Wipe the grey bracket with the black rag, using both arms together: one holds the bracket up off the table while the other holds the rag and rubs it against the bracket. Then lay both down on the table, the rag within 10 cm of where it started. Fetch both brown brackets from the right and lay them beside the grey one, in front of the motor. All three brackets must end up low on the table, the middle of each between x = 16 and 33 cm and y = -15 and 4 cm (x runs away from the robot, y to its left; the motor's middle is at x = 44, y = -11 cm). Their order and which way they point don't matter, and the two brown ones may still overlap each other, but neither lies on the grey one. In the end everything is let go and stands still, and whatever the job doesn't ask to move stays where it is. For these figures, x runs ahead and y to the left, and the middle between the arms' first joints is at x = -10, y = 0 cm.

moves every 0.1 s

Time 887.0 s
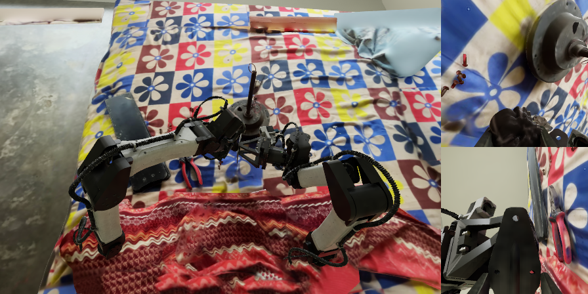C557 R520681365405510530508600495046 L512686373530580553554441559039

R500498501 L507485466500504493490
R500498502 L510487479500504493490
R500498502 L511488488499505493490
R501498503 L514489501499505493490
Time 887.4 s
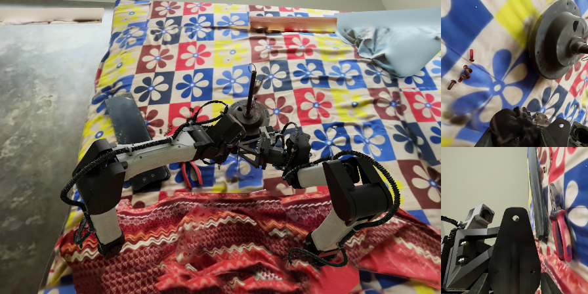C557 R520681365405509529508600495046 L511685371529579554554440559039

R501498503 L517489511499506493490
R501498503 L519488522499505493490
R500498503 L523489529499506493490
R500498502 L522491523499507493490
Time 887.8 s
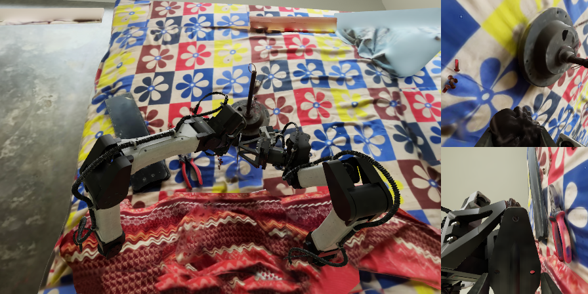C557 R520681365405510530508600495046 L513683379529578555552439560039

R500498501 L520494514498508494490
R500498501 L515496498498508495490
R500497501 L512497489498507496490
R500497501 L509498475498507496490
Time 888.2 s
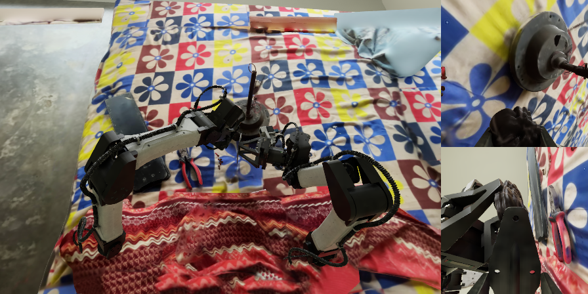C557 R520681366405510531508599494046 L513683383530578555551438560039

R500497501 L507498464498507496490
R500497501 L504498454498507496490
R500496501 L504491450499506495490
R500496501 L505485458500505493490
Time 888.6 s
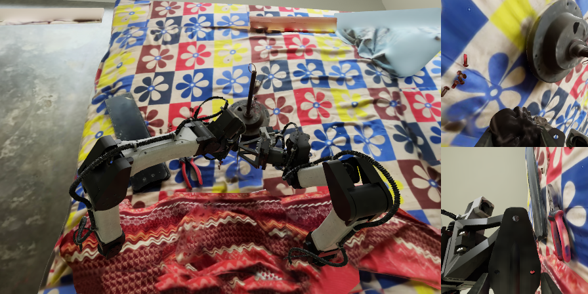C557 R520681365405510530509599493046 L512686373529580552555441559039

R500496502 L507485466500504492490
R500496502 L510487480500504492490
R500496503 L512488490500505493490
R500496503 L515488503499505493490
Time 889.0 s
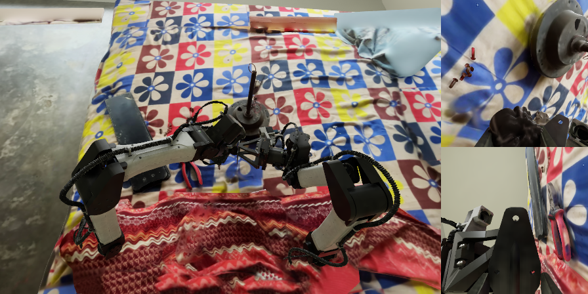C557 R520681365405510529509599493046 L511685370529580553554440560039

R500496503 L517488514499505493490
R500496503 L519488524500505493490
R500496503 L523489530500506492490
R500496502 L521492523500507493490
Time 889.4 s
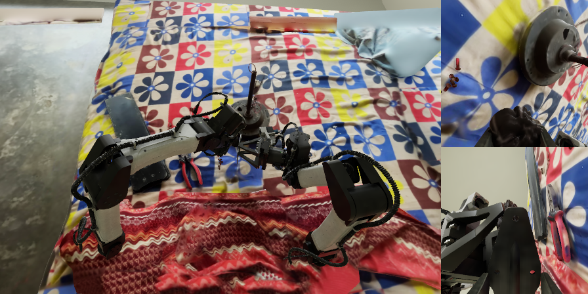C557 R520681365405510530509599493046 L513683378529579554552439560039

R500496502 L520494515499507494490
R500496501 L516495500499507495490
R499496501 L513495491499507495490
R499496500 L509496477499507496490
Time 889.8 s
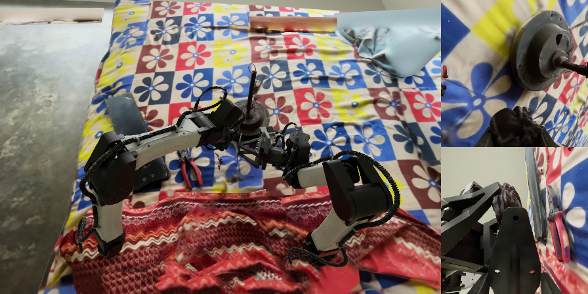C557 R520681366405510531509599493046 L513683382530578555551439560039

R499495500 L507496466499507496490
R500495501 L505496458499507496490
R500495501 L505491456499506495490
R500495501 L506486463500505493490
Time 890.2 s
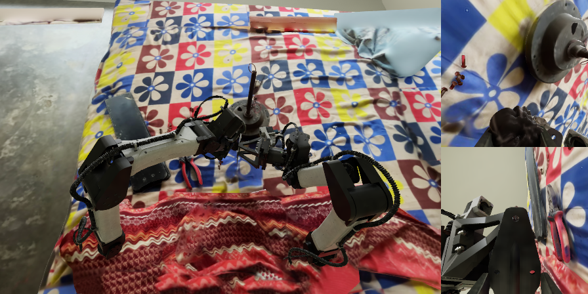C557 R520681365405511530509599493046 L512686374529580553554441559039

R500495501 L503486472500504493490
R500495501 L500488478499504493490
R500495502 L498489483499504493490
R500496502 L496490485499504494490
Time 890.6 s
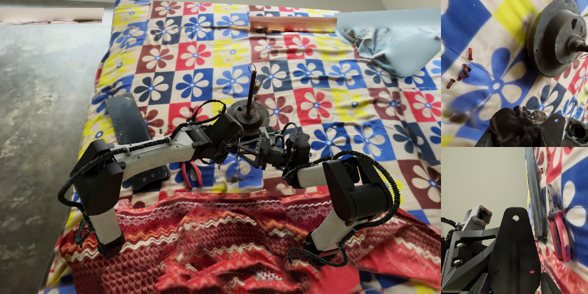C557 R520681365405510530509599493046 L511684370531579553553439559039

R500495502 L495492486499504495490
R501495502 L493494487499504495490
R501495502 L492495488499504496490
R501496502 L493495489499504496490
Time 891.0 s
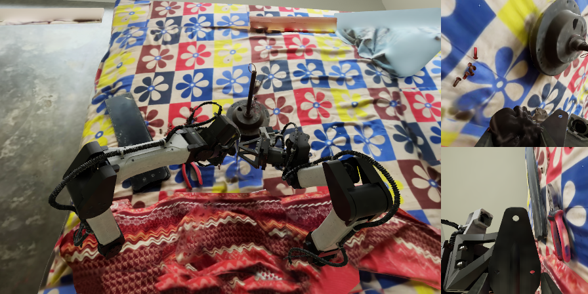C557 R520681365405510530509599493046 L509684369533578553553438558039

R501495502 L497494490499504496490
R501495502 L498494491499504496490
R501496502 L499495491499504497490
R501496502 L498495491499504497490
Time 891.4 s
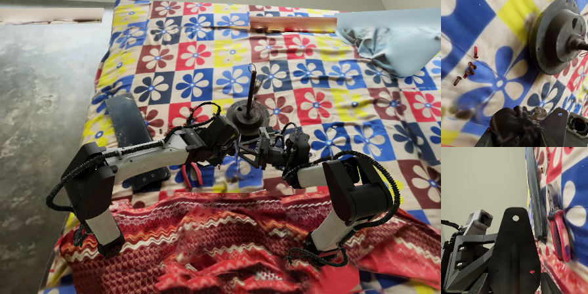C557 R520681365405510530509599493046 L509684368533578553552438558039

R501495502 L498495491499504497490
R501495502 L498495491499504497490
R501496502 L498495491499504497490
R501495502 L499495491499504497490
R501495502 L499495493499503498490
R501495502 L501496496
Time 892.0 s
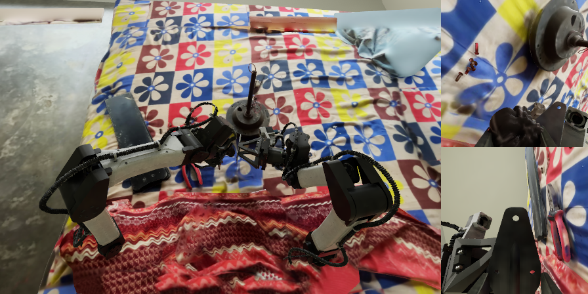C557 R520681365405510530509599493046 L509683367536577552552437558039

R501496502 L501500497
R501495502 L501500498
R501496502 L500500498
R501496502 L500500498
R501496502 L500500498
R501496502 L500500498
R501496502 L500500498
R501496502
R501497501
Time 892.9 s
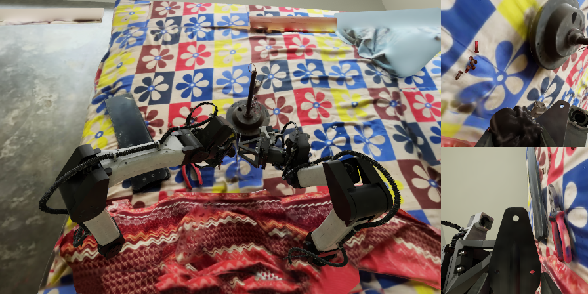C557 R520681365405510530509599495046 L509683366537577552552437557039

R501498501
hold
hold
hold
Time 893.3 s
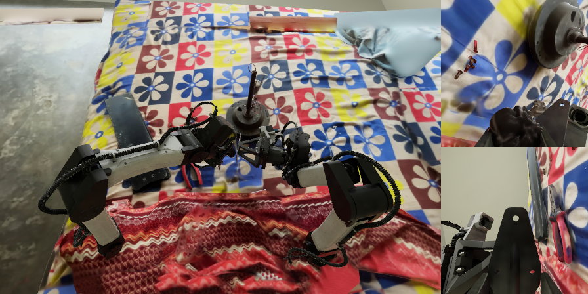C557 R520680365405510530509599495046 L509682366537577551553437557039

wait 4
R501501500502498498490 L495501500
R501502499503495495490 L491501501
R502505497506491490490 L485500501
R504509496507488486490 L481498503500501500490
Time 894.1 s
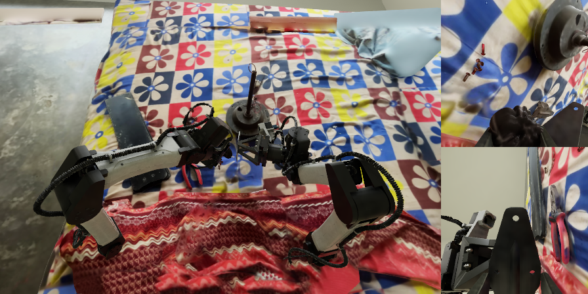C557 R520679366404513526514599503046 L505683366536578551553438558039

R506514493506486483490 L482500502500503502490
R506520490505484481490 L485502500499506503490
R506525485503483480490 L489506496498508505490
R506527481502482479490 L490509494497509507490
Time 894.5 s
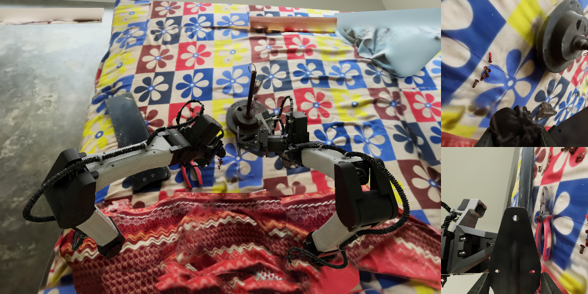C557 R520677369405526517530593522046 L501683366537579549557439555039

R507530479500482479490 L491510492496509508490
R508534479499483479490 L491511491495509509490
R509539479497484478490 L491511491495509510490
R509538478497484477490 L491511491495509510490
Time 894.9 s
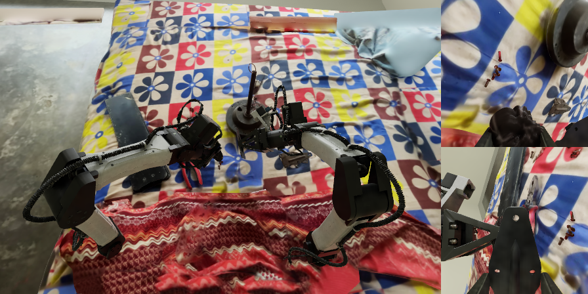C557 R522679368410543507542582538046 L499685364536582544565444552039

R509534480498484477490 L492510492495509509490
R508531480499483477490 L493509493495509509490
R506531479499482478490 L494509494495509509490
R506531479498482477490 L496509494496509509490
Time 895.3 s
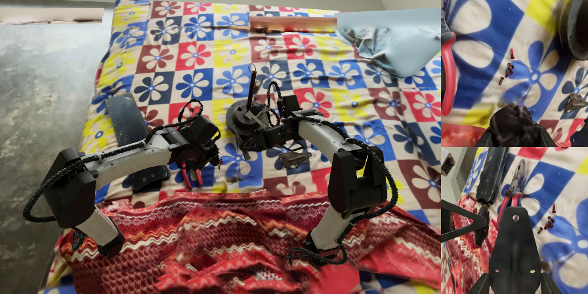C557 R524682367420560501551567554046 L496687361533586539573451547039

R508530480498483477490 L497509494496509509490
R509529481498484477490 L497510495495508510490
R509529481498484477490 L497511495495508510490
R509529482498484477490 L497513494494509510490
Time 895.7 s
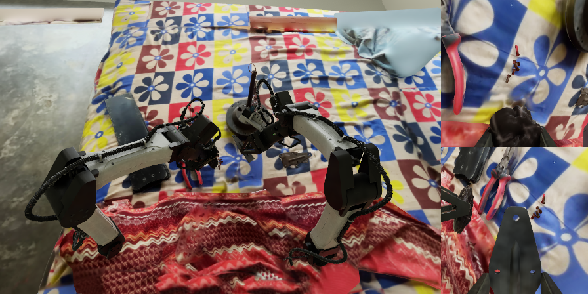C557 R525685366433574498553550569046 L496688360531588535579456542039

R510529482498484476490 L496515493494509511490
R511529482498484476490 L495515493494509511490
R512529483499485476490 L496514494494508511490
R513529484499485475490 L495514493494508511490
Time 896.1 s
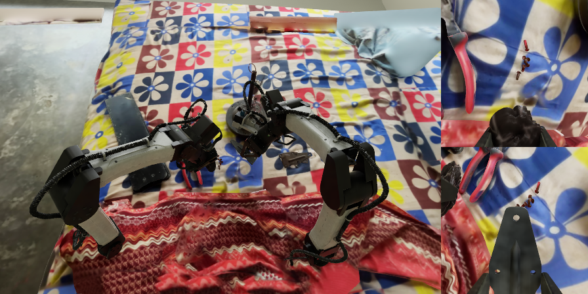C557 R526687365449586497549532581046 L494690358527592530586463536039

R513529484499485475490 L496514493494508511490
R514529485500485475490 L495514492493509511490
R515531486500485474490 L495514492493509511490
R516532486500486474490 L496514491493509511490
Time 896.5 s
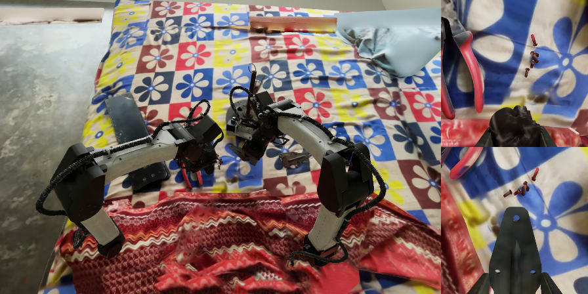C557 R527690365466594501541513590046 L493692357523594525590470530039

R517535486501486474490 L495514492494509511490
R517539486501486474490 L495514492494508510490
R517545486498490478490 L496513492494507509490
R516546487496494483490 L497511493494505508490
